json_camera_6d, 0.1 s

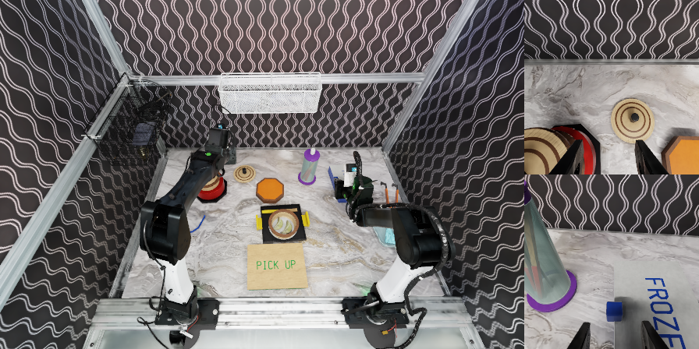R 328 23 976, -9 -48 87, 99 -8 6, 39. L -143 -83 924, 2 -19 98, 100 -2 -2, 42. Camera 879, -1 -62 -78
{"right": {"position": [0.328, 0.023, 0.976], "rotation": [-0.043, -0.872, -0.488, 0.995, -0.082, 0.058], "gripper": 0.039}, "left": {"position": [-0.143, -0.083, 0.924], "rotation": [-0.028, -0.981, -0.193, 0.999, -0.024, -0.023], "gripper": 0.042}}

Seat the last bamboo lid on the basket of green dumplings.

{"right": {"position": [0.328, 0.023, 0.976], "rotation": [-0.043, -0.872, -0.488, 0.995, -0.081, 0.057], "gripper": 0.040}, "left": {"position": [-0.123, -0.073, 0.958], "rotation": [-0.047, -0.988, -0.145, 0.999, -0.050, 0.019], "gripper": 0.042}}
